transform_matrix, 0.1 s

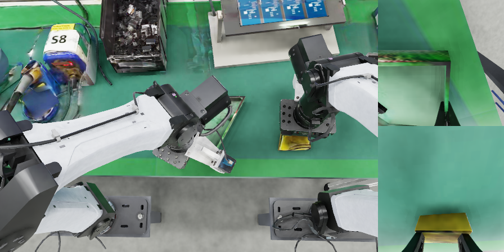R 184 -188 21, -8 1 -100, -8 -100 0, 42. L 146 59 23, 2 1 -100, -88 48 -1, 3. Camera -4 2 712, 28 6 -96, 1 -100 -6
right matrix: 0.994 -0.084 -0.076 0.184 -0.084 -0.996 0.006 -0.188 -0.076 0.000 -0.997 0.021; gripper: 0.042
left matrix: -0.477 -0.879 0.019 0.146 -0.879 0.477 0.006 0.059 -0.015 -0.014 -1.000 0.023; gripper: 0.003

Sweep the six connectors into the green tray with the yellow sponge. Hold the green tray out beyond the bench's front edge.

right matrix: 0.994 -0.084 -0.077 0.184 -0.084 -0.996 0.006 -0.188 -0.077 0.000 -0.997 0.021; gripper: 0.037
left matrix: -0.478 -0.879 0.008 0.144 -0.879 0.478 0.006 0.059 -0.010 -0.004 -1.000 0.022; gripper: 0.000
